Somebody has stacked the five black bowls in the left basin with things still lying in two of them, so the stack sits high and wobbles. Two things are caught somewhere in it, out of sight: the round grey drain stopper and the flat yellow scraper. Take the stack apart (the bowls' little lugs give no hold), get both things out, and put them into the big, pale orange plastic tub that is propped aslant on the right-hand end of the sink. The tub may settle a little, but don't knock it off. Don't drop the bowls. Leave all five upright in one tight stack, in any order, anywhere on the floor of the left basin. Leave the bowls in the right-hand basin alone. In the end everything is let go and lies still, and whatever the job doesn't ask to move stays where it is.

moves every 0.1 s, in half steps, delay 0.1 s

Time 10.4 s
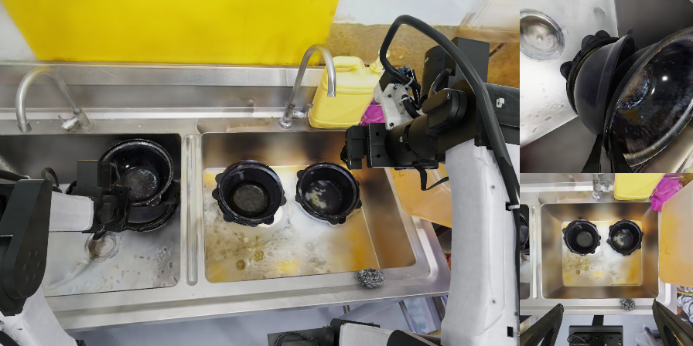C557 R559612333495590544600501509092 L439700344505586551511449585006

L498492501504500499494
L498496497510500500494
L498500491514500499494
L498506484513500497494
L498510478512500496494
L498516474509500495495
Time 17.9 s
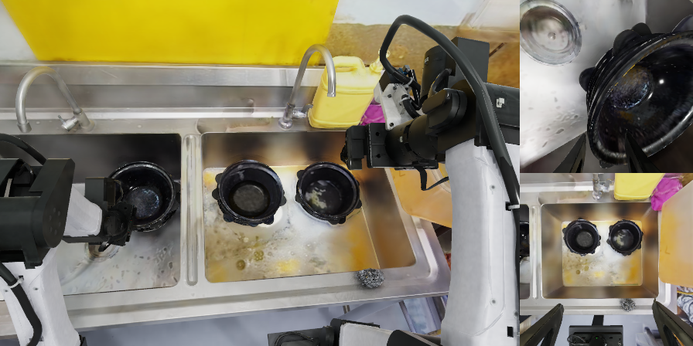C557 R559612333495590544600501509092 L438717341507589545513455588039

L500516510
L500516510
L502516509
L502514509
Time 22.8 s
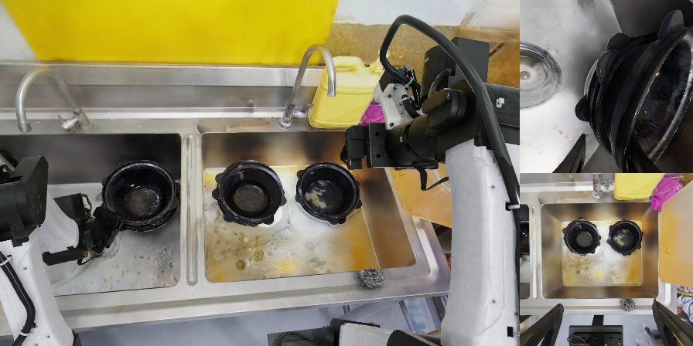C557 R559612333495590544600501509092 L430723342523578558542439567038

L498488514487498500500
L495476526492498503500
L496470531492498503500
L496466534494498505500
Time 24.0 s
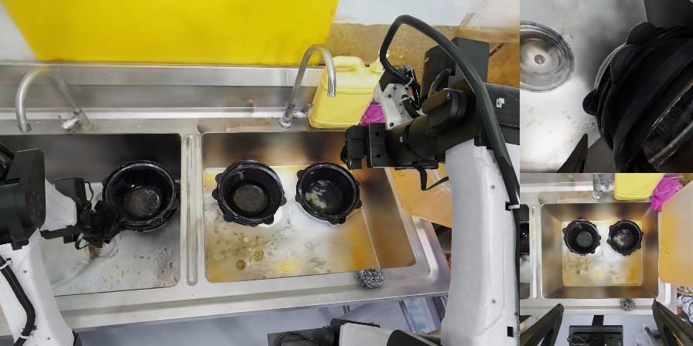C557 R559613333495590544600501509092 L430724342525588540540453579035

L498480520505498504500
L498488514
L501494507
L502498503
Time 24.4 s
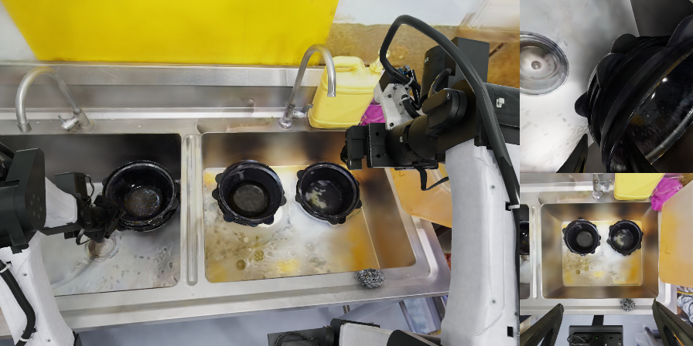C557 R559612333495590544600501509092 L430721344523588542540452578035

hold
hold
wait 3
L500500500502500499465
L500500500500500500465
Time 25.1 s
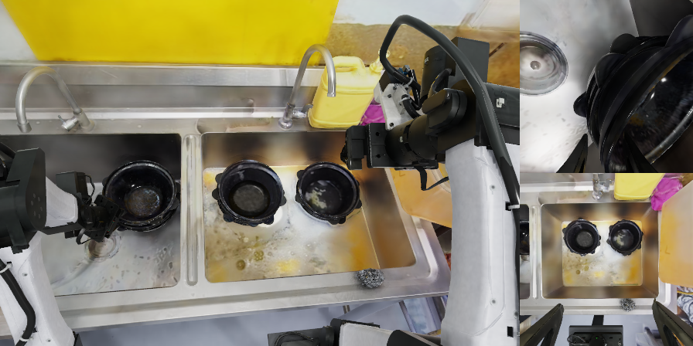C557 R559613333495590544600501509092 L430721344523588542540452578023

L500500500500500500489
L500498500502500499490
L501498502502500499490
L501498502502500499490
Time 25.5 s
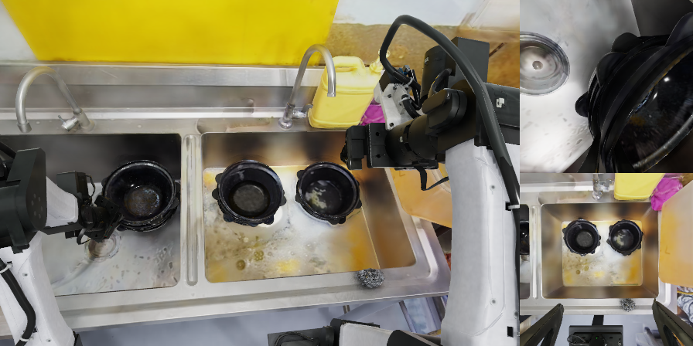C557 R559613333495590544600501509092 L430721344522588542540453578010

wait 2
L502488506503500498490
L504480515506500495490
L506458521509500495490
L508438527511500494490
L507414528512502493490
L507394535519504492490
L508380539525506493490
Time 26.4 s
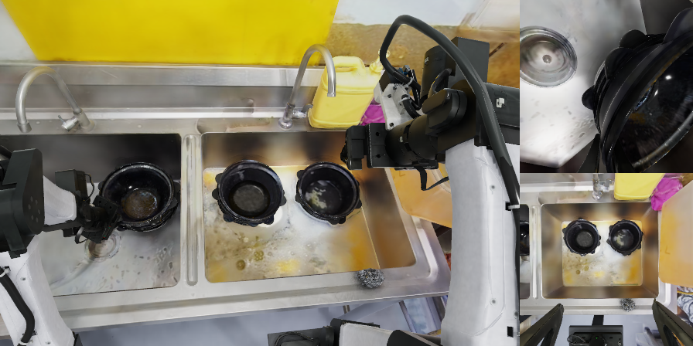C557 R559613333495590544600501509092 L430719341522590537538457582010

L507378538525506493490
L509392531524506492490
L510412523521508491490
L510434523519508492490
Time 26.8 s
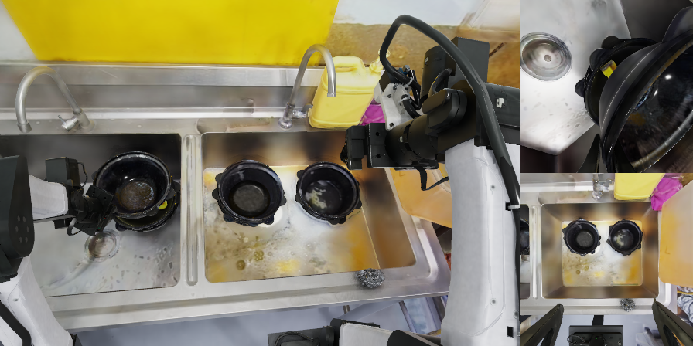C557 R559613333495590544600501509092 L429707342521589540538455581010

L512448521518508491490
L511454524518508491490
L509452528519508492490
L511452530519508492490
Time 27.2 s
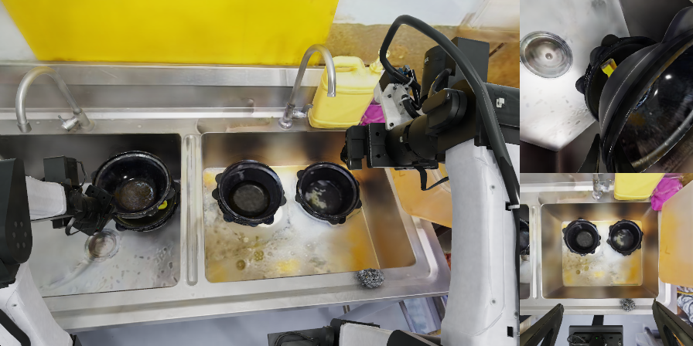C557 R559613333495590544600501509092 L430706341521590539538456581010

L511452530521508491490
L509454528518508491490
L510466523514508492490
L509480515509506493490
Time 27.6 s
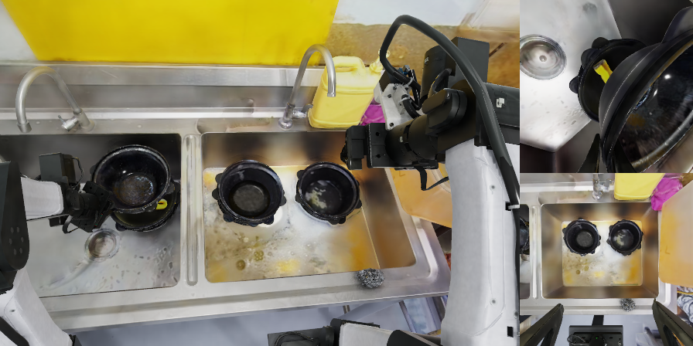C557 R559613333495590544600501509092 L430702343522587543539451578010

L509492511506504495490
L503494510
L501496507
L498498504
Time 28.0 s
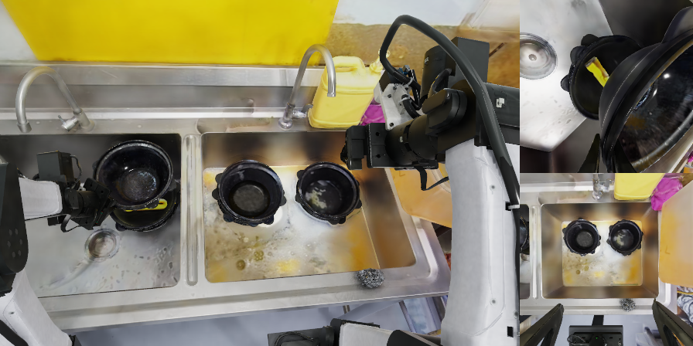C557 R559613333495590544600501509092 L431700345526585545539448576010

L498500504
L498500504
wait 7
L485496497497494502490
L473492491494488502490
L451484482488478504490
L432478474486470505490
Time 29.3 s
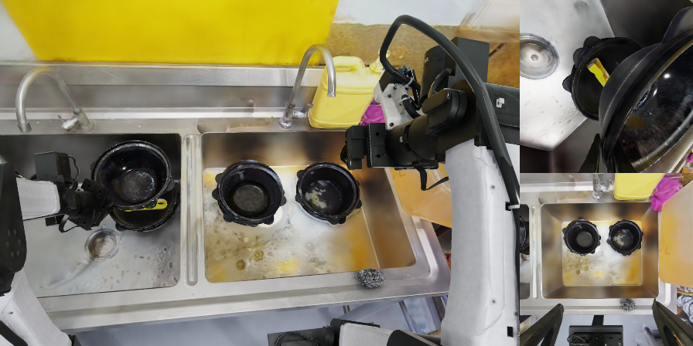C557 R559613333495590544600501509092 L429700344525586544537449578010

L411474473491458507490
L396474477495450509490
L391482474496444508490
L395492466494440505490
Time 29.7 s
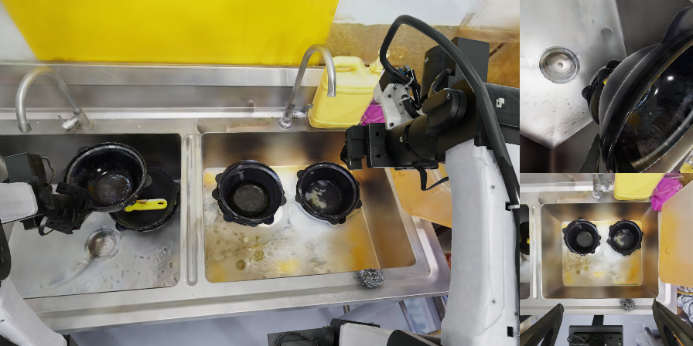C557 R559613333495590544600501509092 L416697340516588545521453586010

L401506463492444503490
L408514463492450503490
L410528466492458503490
L414540468492464503490
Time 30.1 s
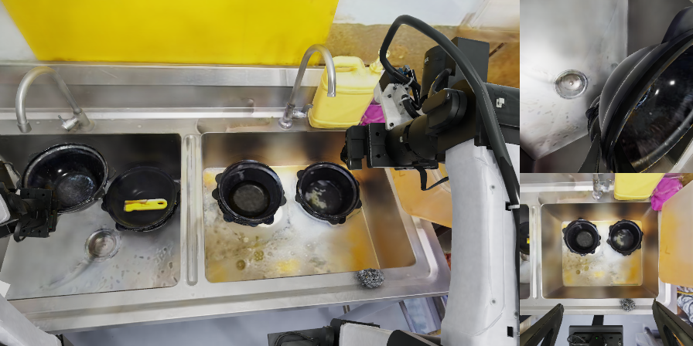C557 R559613333495590544600501509092 L399696336501588548495452588010

L425568469491470502490
L437592471487476500490
L459610474486482498490
L476618476484488499490
